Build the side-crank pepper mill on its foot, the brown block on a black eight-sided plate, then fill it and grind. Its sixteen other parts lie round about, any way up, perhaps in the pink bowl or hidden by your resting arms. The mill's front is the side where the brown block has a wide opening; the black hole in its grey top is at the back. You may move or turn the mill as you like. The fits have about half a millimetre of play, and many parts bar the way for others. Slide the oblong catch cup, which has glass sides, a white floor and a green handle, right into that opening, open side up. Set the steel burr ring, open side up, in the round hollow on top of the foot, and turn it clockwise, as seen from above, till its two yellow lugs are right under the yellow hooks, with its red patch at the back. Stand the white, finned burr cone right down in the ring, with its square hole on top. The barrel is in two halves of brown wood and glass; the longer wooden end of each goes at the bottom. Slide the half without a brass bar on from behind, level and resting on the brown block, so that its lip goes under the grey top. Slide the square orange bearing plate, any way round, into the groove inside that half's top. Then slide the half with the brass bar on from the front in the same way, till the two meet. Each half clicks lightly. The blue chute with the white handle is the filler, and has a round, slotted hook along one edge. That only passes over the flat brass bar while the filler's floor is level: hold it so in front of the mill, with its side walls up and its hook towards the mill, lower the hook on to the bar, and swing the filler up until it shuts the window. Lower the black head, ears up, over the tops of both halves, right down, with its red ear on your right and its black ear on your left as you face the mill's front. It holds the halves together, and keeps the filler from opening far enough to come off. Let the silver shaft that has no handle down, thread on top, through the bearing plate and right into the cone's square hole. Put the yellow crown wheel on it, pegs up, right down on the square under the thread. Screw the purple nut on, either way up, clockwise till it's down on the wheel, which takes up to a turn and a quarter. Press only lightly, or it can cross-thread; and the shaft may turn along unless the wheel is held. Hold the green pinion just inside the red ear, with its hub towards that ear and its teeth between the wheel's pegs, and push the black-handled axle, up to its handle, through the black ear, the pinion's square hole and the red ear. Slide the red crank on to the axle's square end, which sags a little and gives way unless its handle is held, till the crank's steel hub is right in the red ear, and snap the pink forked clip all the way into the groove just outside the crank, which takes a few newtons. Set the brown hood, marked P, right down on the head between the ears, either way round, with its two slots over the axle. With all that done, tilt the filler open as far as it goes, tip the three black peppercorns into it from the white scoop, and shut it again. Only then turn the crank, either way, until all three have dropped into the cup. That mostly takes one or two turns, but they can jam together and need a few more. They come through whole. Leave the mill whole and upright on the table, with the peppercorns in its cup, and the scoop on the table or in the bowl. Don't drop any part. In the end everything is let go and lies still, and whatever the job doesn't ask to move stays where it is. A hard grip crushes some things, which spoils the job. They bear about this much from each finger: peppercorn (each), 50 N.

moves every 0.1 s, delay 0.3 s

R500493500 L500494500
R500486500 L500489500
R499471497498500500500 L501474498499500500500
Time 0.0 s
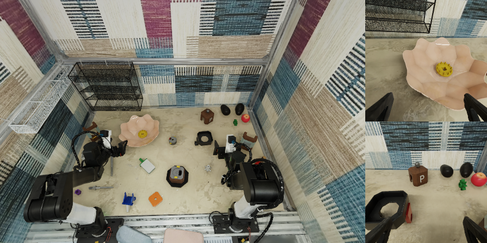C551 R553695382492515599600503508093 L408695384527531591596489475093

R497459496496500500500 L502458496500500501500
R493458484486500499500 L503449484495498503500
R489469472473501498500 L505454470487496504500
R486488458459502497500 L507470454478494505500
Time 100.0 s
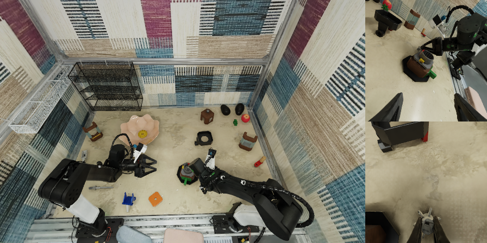C551 R531712352517570569597500475015 L465697347599514503510445417067

R503498497
R501497499
R501496499
R500496500
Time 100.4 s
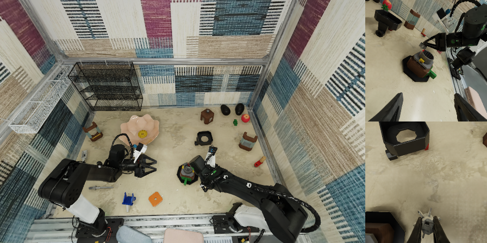C551 R531708352517570569597501475015 L465697347599514503510445417067

R499495501
R498495502
R499497502
hold
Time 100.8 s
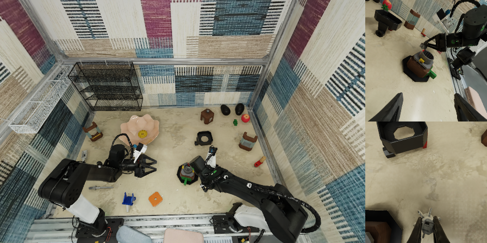C551 R532708351518571568597499475015 L465697347599514503510445417067

hold
hold
R495492499
R490484497500499500490
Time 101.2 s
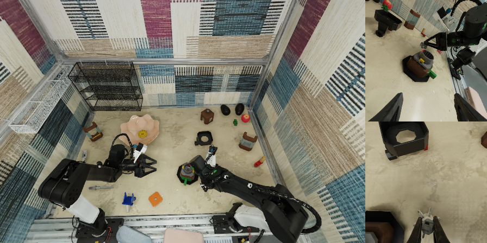C551 R531707352517570569597500475015 L465697347599514503510445417067

R480464495500498501490
R473450493500498501490
R470447490499498501490
R471452487498499499490
R471485484496500496490
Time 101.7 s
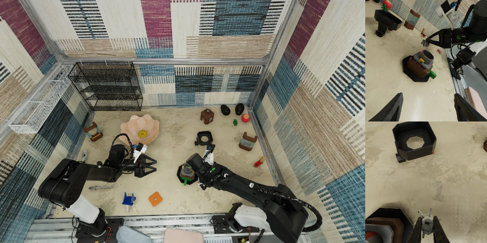C551 R524697352512570570598503480015 L465697347599514503510445417067

R468511483496500495490
R473531486496501495490
R476536490498501497490
R486525497
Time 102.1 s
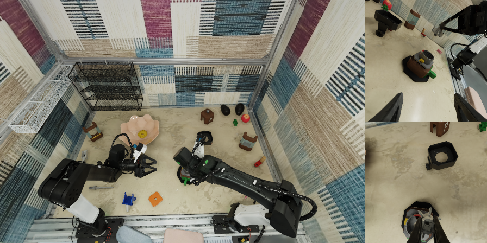C551 R511683350505570571599508486015 L465697347599514503510445417067

R493519500503503501490
R500512501503503500490
R502509501503503499490
R502507501502502498490
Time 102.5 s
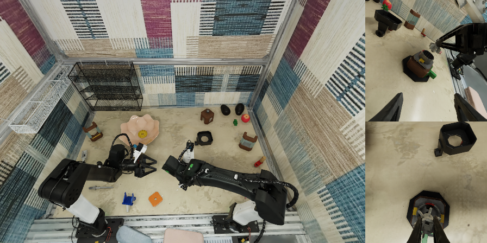C551 R503692346506574567599504488015 L465697347599514503510445417067

R502507500502502498490
R503507500502502497490
R503508500502502497490
R503507500501502497490
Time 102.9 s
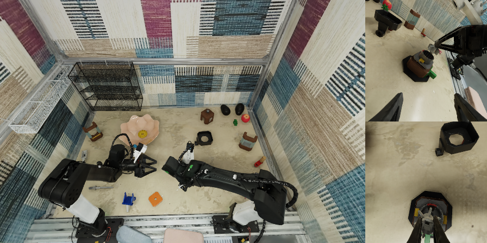C551 R503693347505573568599506487015 L465697347599514503510445417067

R503504500
hold
hold
hold
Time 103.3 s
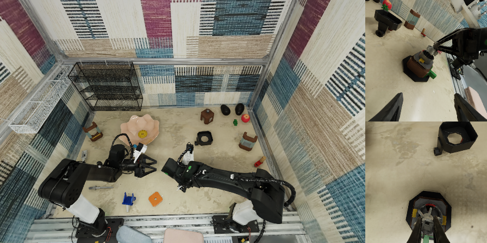C551 R503695347507572569599504485015 L465697347599514503510445417067

hold
R501502500500497499490
R502503500500494499490
R501505500501490498490
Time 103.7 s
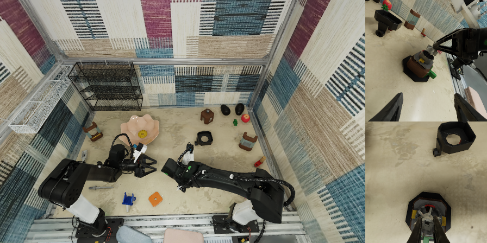C551 R503695347508572569599504485015 L465697347599514503510445417067

R499502501502487498490
R496499503502486499490
R495499503501487499490
R494499502500490500490
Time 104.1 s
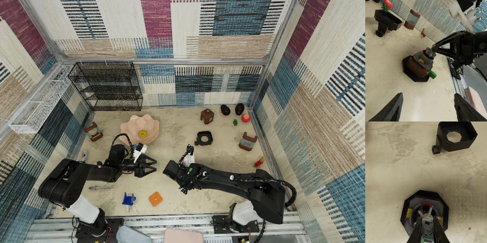C551 R505698346507571570599500489015 L465697347599514503510445417067

R494499501499493501490
R495499501498495502490
R496499500498496502490
R496499500498497503490
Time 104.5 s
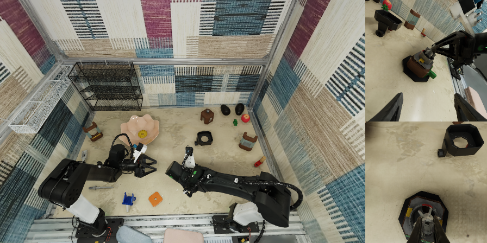C551 R505698346502569572600498499015 L465697347599514503510445417067

R496499500498497503490
R497499500498498503490
R498499500
hold
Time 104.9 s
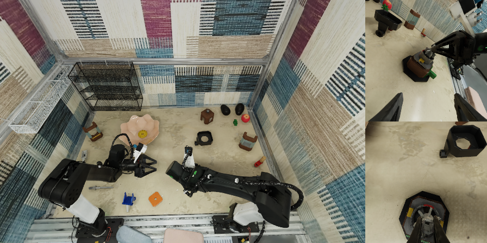C551 R504698346500570572600498502015 L465697347599514503510445417067

hold
hold
hold
hold
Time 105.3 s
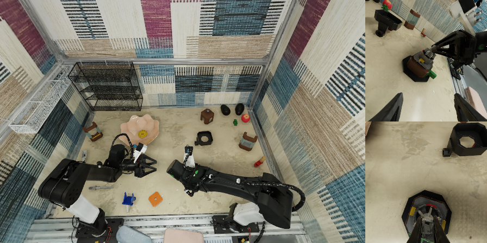C551 R503698346498571571600500503015 L465697347599514503510445417067

R501499501
R502499502501501499490
R502499502
R502499501
R502499501
R502499501
R502499501
R502499501
R502499501
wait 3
R501501500
R499503500
R499506499500500499490
R498508499
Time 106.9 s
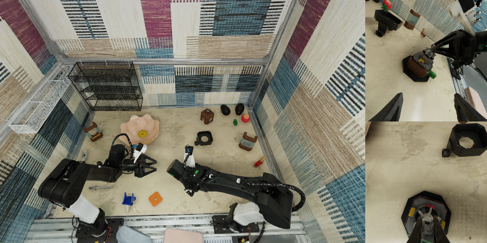C551 R504698347498570571600500502015 L465697347599514503510445417067

R498511500
R498515500
R498517499
R498518499
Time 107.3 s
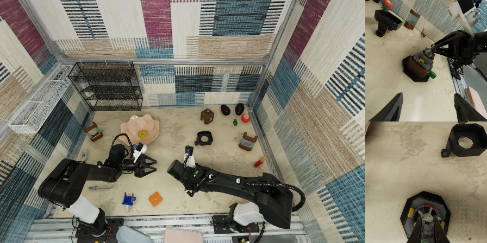C551 R504698347498570572600500502015 L465697347599514503510445417067

R498513499
R499509499
R499507499
R499507499
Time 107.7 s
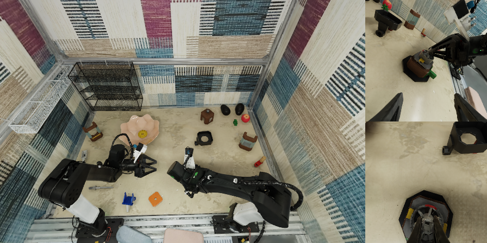C551 R504702347498570572600500502015 L465697347599514503510445417067

R499507499
R499507499
R500506500
R500505500
R500503499
R500503499
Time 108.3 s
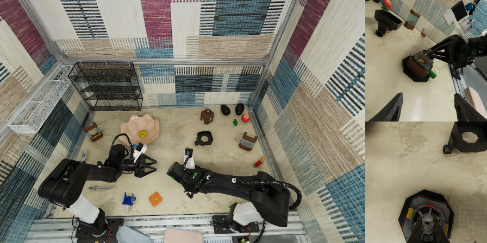C551 R504703347499570572600499502015 L465697347599514503510445417067

R500503499
R500503499
R500503499
R500503499
R500503499
R500503499
R500503499
R500503499
R500501500
R500500500500500500490
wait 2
R500500500500500500514
R500500500500500500510
R500500500500500500507
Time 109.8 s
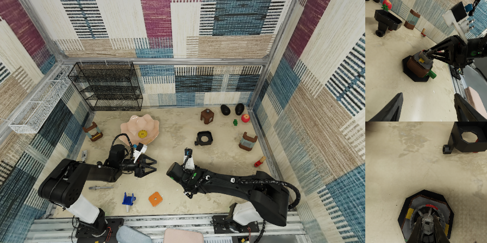C551 R504703347499570572600499502015 L465697347599514503510445417067

hold
hold
hold
hold
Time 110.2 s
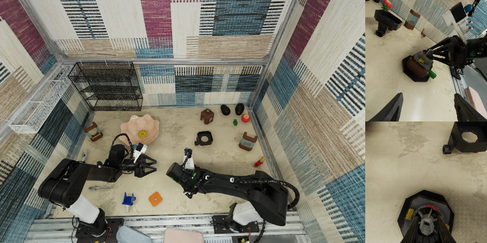C551 R503703347500569572600498502025 L465697347599514503510445417067

R500497498
R500496497
R501491494
R501486491
R500478488
R499471487
R498471489
R500474491
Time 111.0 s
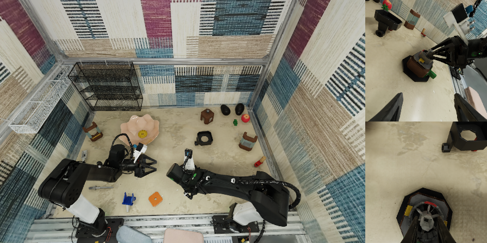C551 R504703345500570571600497502025 L465697347599514503510445417067

R502482495
R501487498
R499489500
R497488500
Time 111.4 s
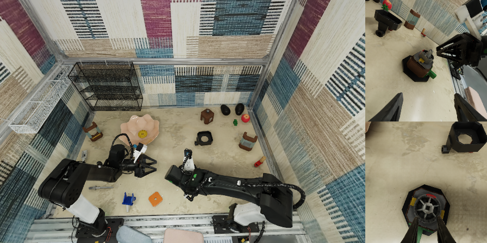C551 R504697342500570571600497503025 L465697347599514503510445417067

R496488501502500503500
R496488501502500503500
R496489501502500503500
R498493501
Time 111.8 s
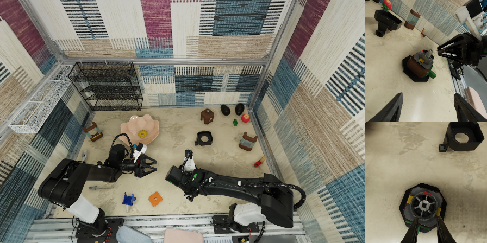C551 R505697341501571570600496502025 L465697347599514503510445417067

R499497500
hold
hold
hold
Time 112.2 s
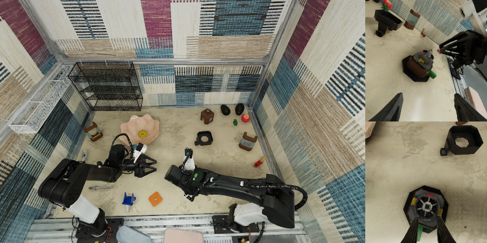C551 R504694341499570572600499502025 L465697347599514503510445417067

hold
R506494502502502500540
R512488503505503500540
R530483509509506500540
R545481515513509500529
R563493523513512497520
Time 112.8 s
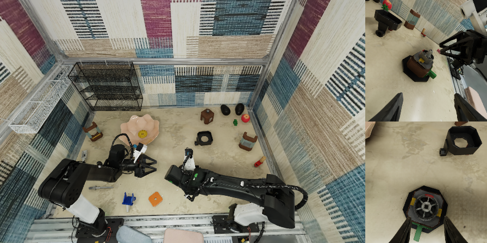C551 R504693342500569572600498502053 L465697347599514503510445417067

R572504530513513493506
R572510534512512492500
R568509535513509492500
R564505537514507494500
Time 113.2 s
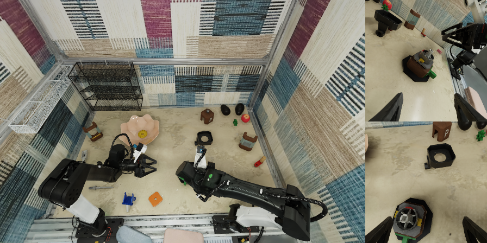C551 R522688347509559581599502488092 L465697347599514503510445417067

R559503538514505495500
R551501539513502495500
R545499539514499496500
R541497539514498496500
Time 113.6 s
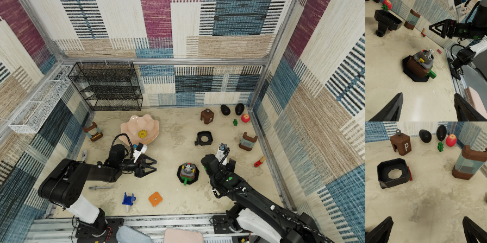C551 R547691355528549582595497469092 L465697347599514503510445417067

R541496539515497496500
R536493537516497496500
R534490535517497496500
R527486532517496496500
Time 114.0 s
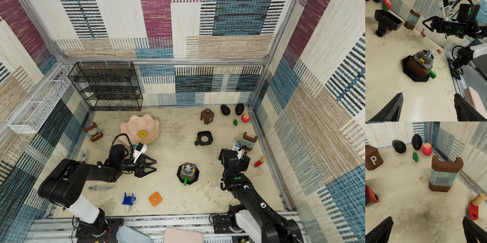C551 R568695364541542581590496456092 L465697347599514503510445417067

R525485528516496496500
R519485527514495497500
R515485528512495497500
R507484527511494497500
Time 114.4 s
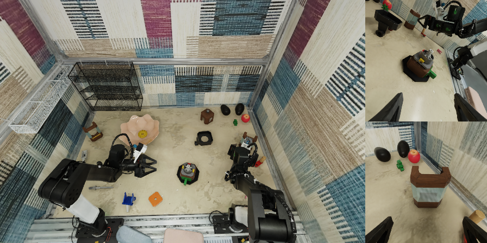C551 R583698372547536581587496451092 L465697347599514503510445417067

R503485523509494497500
R500488515507494498500
R499490509506495498500
R498492506504496498500
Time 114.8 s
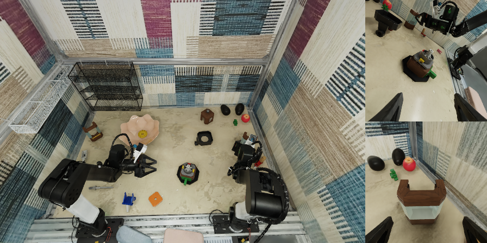C551 R589698378548530582586498450092 L465697347599514503510445417067

R498495505503496498500
R498496505503496498500
R498496505503496499500
R498496504503496499500
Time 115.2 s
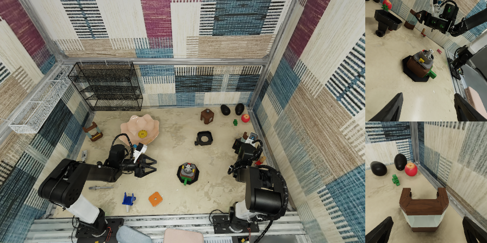C551 R589696380548528583587499450092 L465697347599514503510445417067

R499496502502497499500
R499498501
hold
R499503499
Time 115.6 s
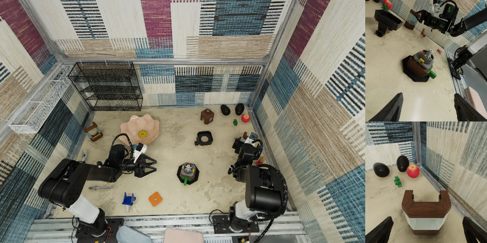C551 R589695381546525585588500453092 L465697347599514503510445417067

R500504498
R500503498
R500503498
R500503498
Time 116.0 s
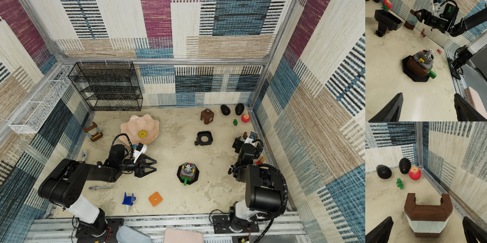C551 R588694382544524586589500454092 L465697347599514503510445417067

R500503498
R500503498
R500502499
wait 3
R502502503
R504504505
R508506512
R511503518
R512496524503500499500
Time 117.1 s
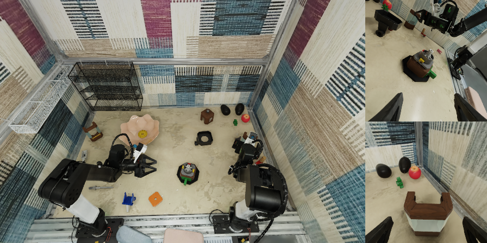C551 R589696381545526586589499454092 L465697347599514503510445417067

R511491526505500499500
R508489522505500498500
R506490517504499498500
R504491511504499499500
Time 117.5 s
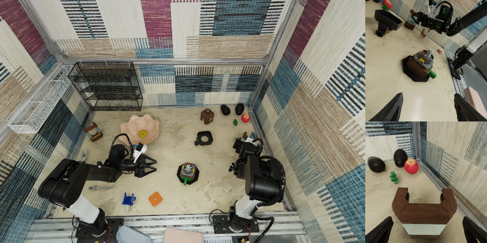C551 R592701385545529584588499453092 L465697347599514503510445417067

R504490508504499499500
R502491507504500499500
R502490507504500499500
R502490506503500499500
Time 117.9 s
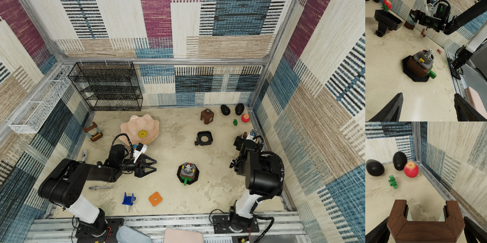C551 R593701388545529585588499453092 L465697347599514503510445417067

R501490506503500499500
R501492505503500499500
R501495503
R500498501
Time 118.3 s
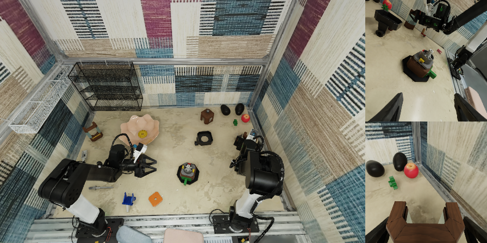C551 R593700389545528585588499453092 L465697347599514503510445417067

R500500501
hold
hold
hold
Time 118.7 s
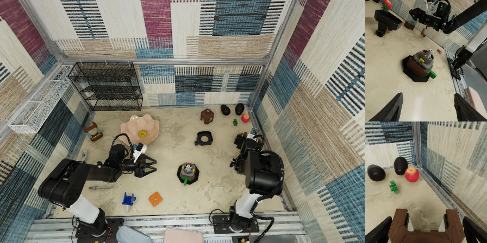C551 R594698390545525586588500453092 L465697347599514503510445417067

hold
R500500500500500500473
R500500500500500500473
R500497500500500500485
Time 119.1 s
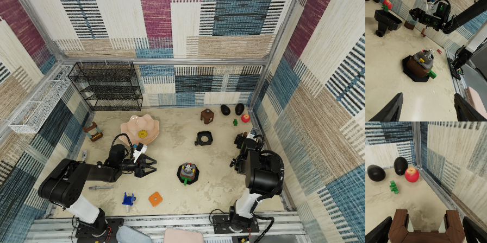C551 R594699390545525586588500453092 L465697347599514503510445417067

R500495499500500500490
R500485499500500500490
R500476499500500500490
R500471499
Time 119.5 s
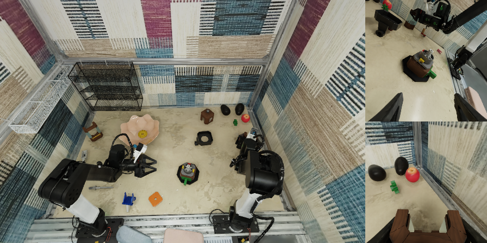C551 R593699390545525586589500454076 L465697347599514503510445417067

R500466501
R501468503505500499490
R501472503506500498490
R501475503506500498490
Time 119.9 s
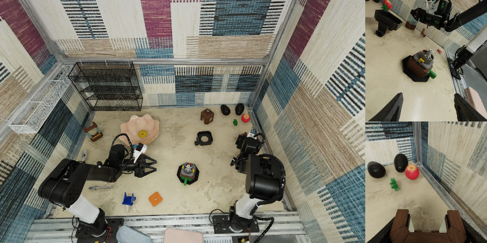C551 R593698389544530584589498454076 L465697347599514503510445417067

R501475504507500498490
R501472504508500498490
R501470505509500498490
R501472505509500498490
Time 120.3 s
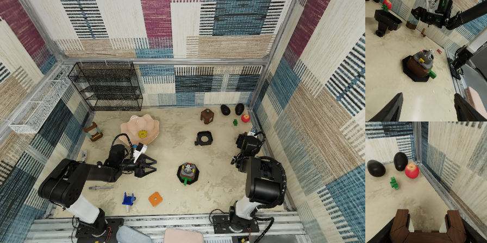C551 R593697389544533583589498454076 L465697347599514503510445417067

R501479504507500498490
R501489503504500499490
R501496501
R500497501
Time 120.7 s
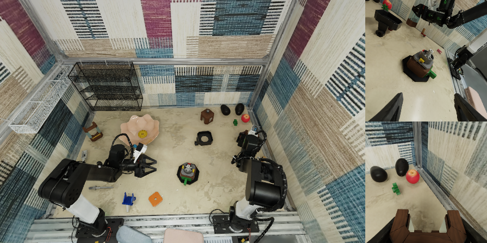C551 R593692389544529585589499454076 L465697347599514503510445417067

R500497501
R500498501
hold
hold
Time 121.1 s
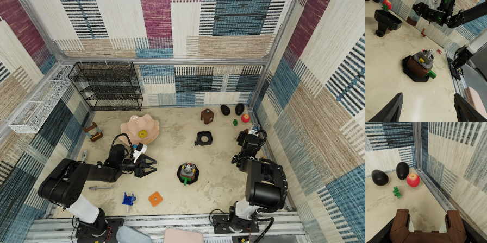C551 R593691390544527585589499454076 L465697347599514503510445417067

hold
hold
hold
R491497497502496498490 L502496505505499502513
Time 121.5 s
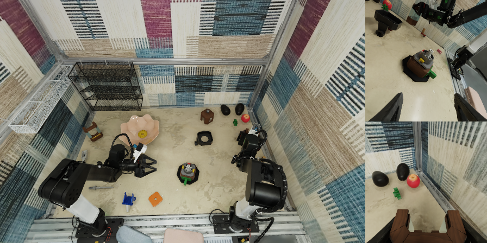C551 R593690390545526586589499454076 L465697347599514503510445417067

R481494495504492497490 L503492510509498503513
R461486487509482492490 L505477523521496508520
R443482479512474489490 L506462535532495512514
R429477476515468486490 L505451536539495517507
R423471477518464484490 L502452530540496520500
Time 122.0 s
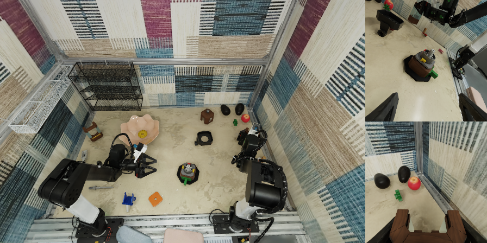C551 R591687389542521589591499458076 L465696349598516506514449415086

R421466476520463483490 L495457517538496525500
R420466474521463482490 L491458509537497528500
R420467472521463482490 L485457498536499530500
R420469471521462482490 L482457491535500531500
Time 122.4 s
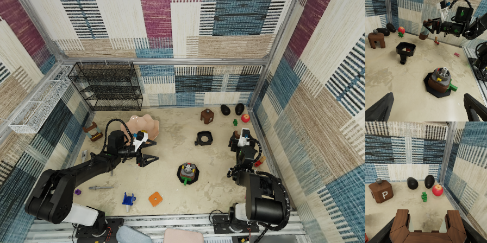C551 R572681383516505598598492484076 L467678360596523518521487403092

R421471469520463482490 L477460480534502534500
R421473466520463482490 L475462473533503536500
R419474464520462481490 L483471475531503534500
R418475463520462481490 L492479480530503532500
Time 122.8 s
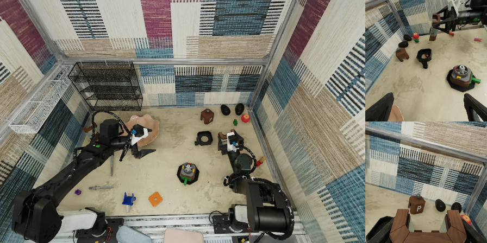C551 R548669377479484596596476517076 L464659362588535531520532407092

R420475466520462481490 L505490490527501528500
R423474467520464482490 L512492500526499525500
R427477469519465482490 L512489507524497519500
R428484471517466481490 L510484511522496514500
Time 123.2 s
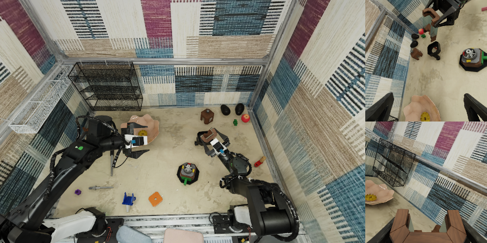C551 R522659368440472575577454545076 L462646354578546542502565424092

R431493475513468480490 L509488515518495509500
R433501479510470479490 L511489517515496505500
R442509485505475481490 L510491517511497502500
R450514490502479482490 L508492515508497500500
